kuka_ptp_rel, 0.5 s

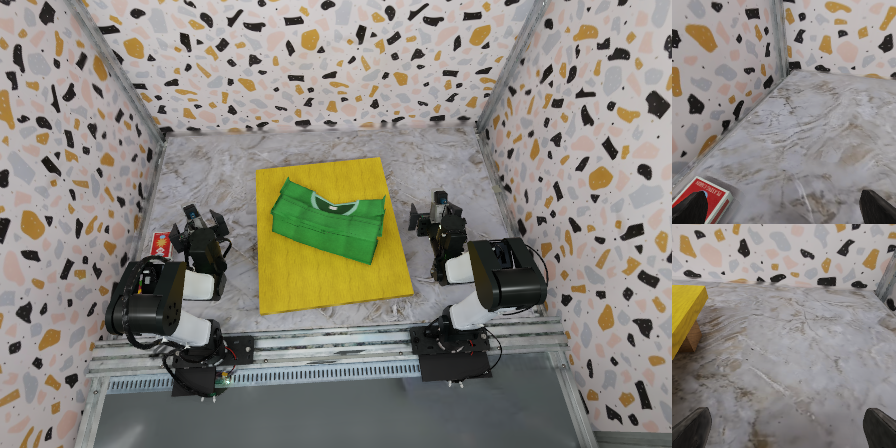R joints 2 88 11 61 3 -3, 358 -300 93, 96 -2 -27, 0 -100 6, 95. L joints -4 85 10 62 -31 -2, 337 366 109, 87 46 -20, 45 -89 -8, 95. Camera -172 8 960, 49 -3 -87, -6 -100 1

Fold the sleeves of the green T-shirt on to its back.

L: PTP_REL {A1 -3.24, A2 -19.59, A3 11.89, A4 -39.78, A5 2.06, A6 7.65}
L: GRIP(84.2)
